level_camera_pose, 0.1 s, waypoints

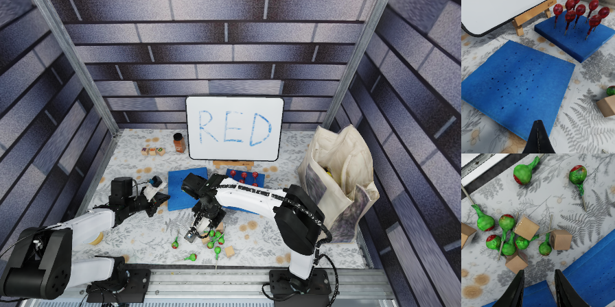R -89 770 316, -19 98 -2, -83 -15 53, 34. L -254 787 424, 67 55 50, 61 -1 -80, 0. Camera 873, 0 77 64, 100 0 0
R478692329481598498417485553034 L436697356567555550561499420000

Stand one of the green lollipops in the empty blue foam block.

R466693325485599501409486539034 L436697356566555551561500421000
